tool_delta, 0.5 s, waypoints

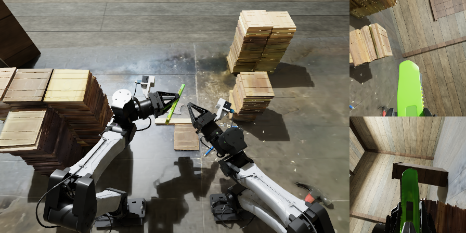R 48 564 395, -61 -21 77, -7 98 21, 0. L -4 559 425, 93 -1 38, 10 -96 -26, 30. Camera 875, -1 85 53, 100 1 0

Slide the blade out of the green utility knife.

R525499533500499499564 L500500500500502500470
